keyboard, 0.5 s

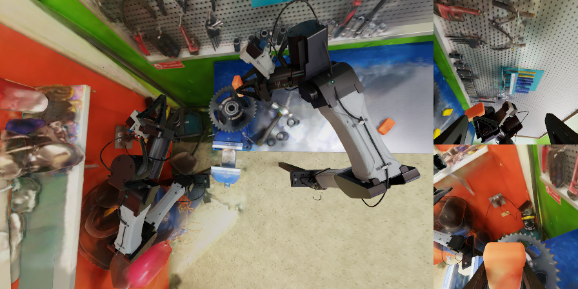R -19 469 195, -92 39 4, 20 38 90, 36. L -199 382 118, 31 7 95, -6 -99 9, 87. Camera 826, -20 98 4, 98 20 0

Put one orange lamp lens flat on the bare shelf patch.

R> a35 r25 s2 i4 q6 j5 x13 L> d36 f9 k2 e5 l4 x1
